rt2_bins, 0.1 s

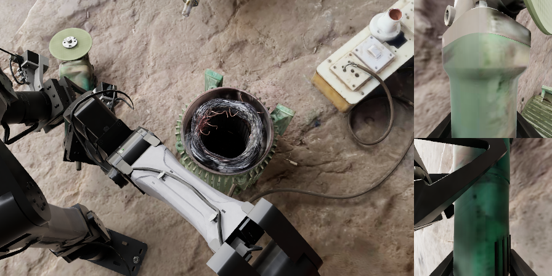R 162 316 84, 2 67 -74, 30 -71 -64, 57. L 243 370 62, 52 -33 -79, 51 -62 60, 61. Camera 44 10 815, 28 11 -95, 35 -94 0

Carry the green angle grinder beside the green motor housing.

0 128 128 121 128 128 128 212 125 127 118 129 127 127 198
